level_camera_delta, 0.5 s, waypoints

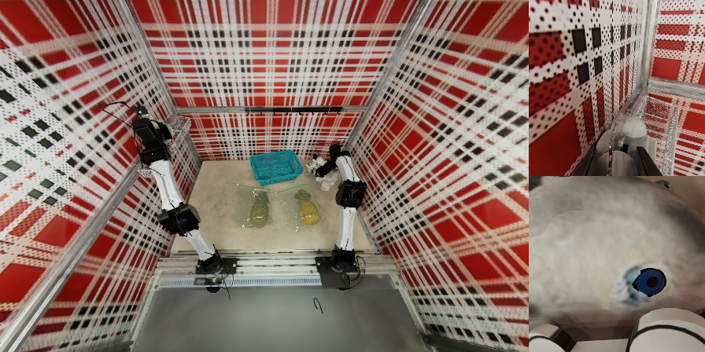R 394 777 687, -18 93 33, 75 -9 65, 80. L -497 375 616, -44 3 90, 90 -1 44, 32. Camera 883, 0 77 64, 100 0 0

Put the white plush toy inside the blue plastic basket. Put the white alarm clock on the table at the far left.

R504440495512499500459 L507457490513501507468
